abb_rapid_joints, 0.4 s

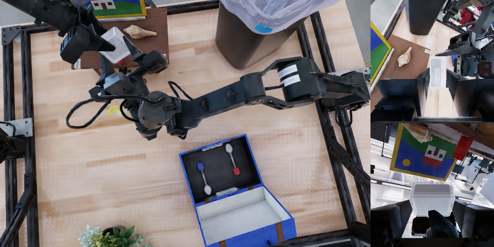R joints 1 144 102 62 74 -40, 152 109 213, 95 29 10, -24 91 -35, 59. L joints 42 92 80 -54 38 21, 165 120 223, -24 -64 -73, -92 -9 39, 28. Camera -121 -3 697, 17 -3 -98, -15 -99 0
T_ROB_R: MoveAbsJ [1.2,144.1,102.1,62.0,73.8,-39.9], vmax, fine, tool0;
T_ROB_R: g_MoveTo 58.5;
T_ROB_L: MoveAbsJ [42.1,92.5,79.9,-54.3,37.7,20.6], vmax, fine, tool0;
T_ROB_L: g_MoveTo 27.8;

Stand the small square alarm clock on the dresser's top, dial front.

T_ROB_R: MoveAbsJ [2.3,143.9,101.0,64.4,74.8,-41.3], vmax, fine, tool0;
T_ROB_R: g_MoveTo 73.6;
T_ROB_L: g_MoveTo 19.4;
